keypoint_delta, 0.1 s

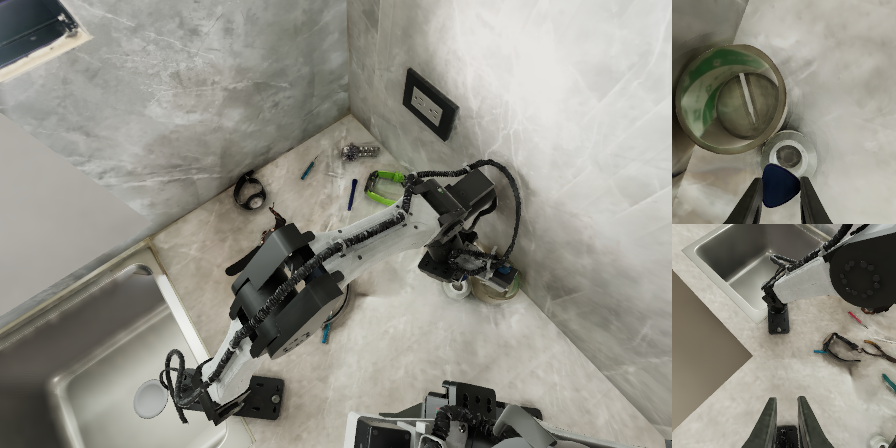R 31 388 -51, -69 71 11, 16 0 99, 15. L 198 658 173, 43 86 -27, -58 4 -81, 27. Camera 717, -5 92 39, 100 6 0

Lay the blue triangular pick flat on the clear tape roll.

R500500500499500496501500504 L502519502495500498490504491
